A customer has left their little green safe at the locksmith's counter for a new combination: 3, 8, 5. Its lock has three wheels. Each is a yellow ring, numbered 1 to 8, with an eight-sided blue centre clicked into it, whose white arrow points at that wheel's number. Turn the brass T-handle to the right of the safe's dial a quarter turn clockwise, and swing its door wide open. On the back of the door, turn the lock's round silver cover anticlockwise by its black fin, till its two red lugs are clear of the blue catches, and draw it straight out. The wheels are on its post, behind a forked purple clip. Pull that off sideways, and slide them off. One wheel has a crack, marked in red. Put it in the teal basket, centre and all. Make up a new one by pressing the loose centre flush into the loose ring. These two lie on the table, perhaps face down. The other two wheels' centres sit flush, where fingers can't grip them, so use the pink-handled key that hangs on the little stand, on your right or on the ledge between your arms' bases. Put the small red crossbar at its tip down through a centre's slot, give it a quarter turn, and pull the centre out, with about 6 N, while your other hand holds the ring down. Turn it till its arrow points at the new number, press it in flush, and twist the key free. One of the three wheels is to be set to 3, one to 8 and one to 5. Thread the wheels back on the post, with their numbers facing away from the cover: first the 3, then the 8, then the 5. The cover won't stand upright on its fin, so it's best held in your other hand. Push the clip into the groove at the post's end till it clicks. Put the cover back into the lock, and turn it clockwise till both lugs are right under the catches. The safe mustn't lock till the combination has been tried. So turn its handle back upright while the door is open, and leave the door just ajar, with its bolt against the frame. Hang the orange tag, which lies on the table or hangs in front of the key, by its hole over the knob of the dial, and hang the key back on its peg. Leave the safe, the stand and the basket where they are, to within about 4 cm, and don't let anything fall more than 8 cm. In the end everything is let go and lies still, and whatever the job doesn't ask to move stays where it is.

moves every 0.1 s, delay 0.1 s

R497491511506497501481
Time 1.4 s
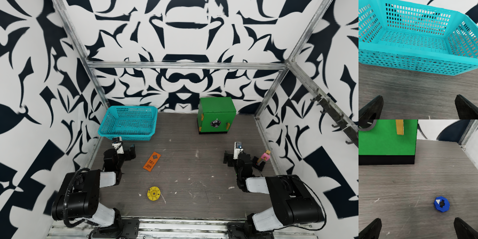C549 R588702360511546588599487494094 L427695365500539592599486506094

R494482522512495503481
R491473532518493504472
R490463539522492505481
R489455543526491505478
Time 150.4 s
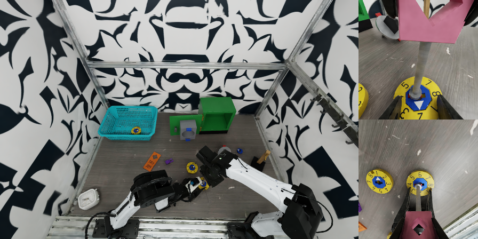C549 R539691315496599511556511418034 L538712316587523542544500410048

R499510502491500496490 L481552492490499518500
R499510502490499496490 L481552492491499518500
R498510502491499496490 L481552492490499518500
R499510501493499497490 L481552492490500518500
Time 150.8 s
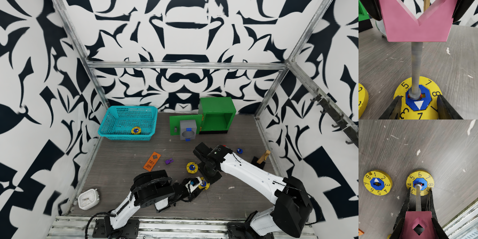C549 R538690317500600504555504417034 L538712316587523542544500410048

R501510499495499498490 L481552491490500518500
R501510498495499499490 L481552491490500518500
R501510499496499499490 L481552492491499518500
R500510499496499500490 L481552492491499518500
R500510499496499500490 L481552492490499518500
R500511499496499500490 L481552491490500518500
R501511499496499499490 L481552491490500518500
R502505500499499501490 L481552491490500518500
R504500500501499503490 L481552492490499518500
R506495501504499504490 L481552492491499518500
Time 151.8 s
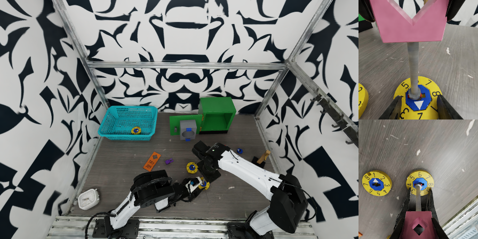C549 R538690317500600503556503417034 L538712316587523542544500410048

R507489502506499505490 L481552492491499518500
R506488503507499505490 L481552491490500518500
R505487502507500505490 L481552491490500518500
R504487501506499504490 L481552491490500518500
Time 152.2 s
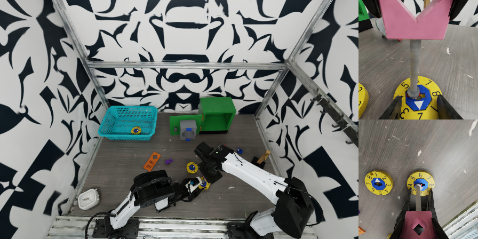C549 R539690317496600507555508417034 L538712316587523542544500410048

R503488501505499503490 L481552492490499518500
R503490502503499502490 L481552492491499518500
R503491501503499501490 L481552492491499518500
R504491501 L481552491490500518500
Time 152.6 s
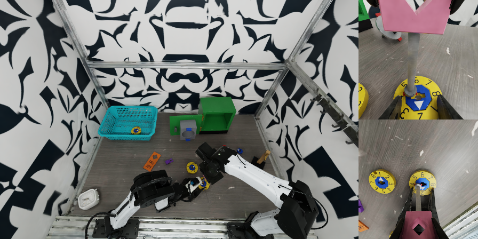C549 R539690317494599510555511417034 L538712316587523542544500410048

R504491501 L481552491490500518500
R504491500 L481553491490500518500
R504491500 L481552492490499518500
R504491500 L481552492491499518500
R504491500 L481552492491499518500
R504491500 L481552491490500518500
R504491500 L481552491490500518500
R503492500 L481552491490500518500
R503494500 L481552492490499518500
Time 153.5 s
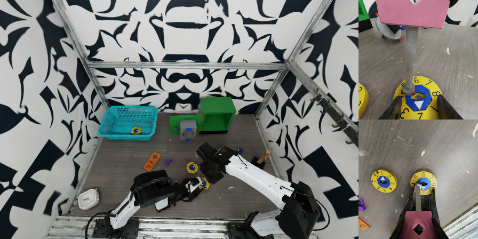C549 R539688317493599512556514418034 L538712316587523542544500410048

R503498499 L481553492491499518500
R503499499 L481552492491499518500
R503499499 L481552491490500518500
R502499499 L481552491490500518500
R502499499 L481552491490500518500
R502499499 L481553492490499518500
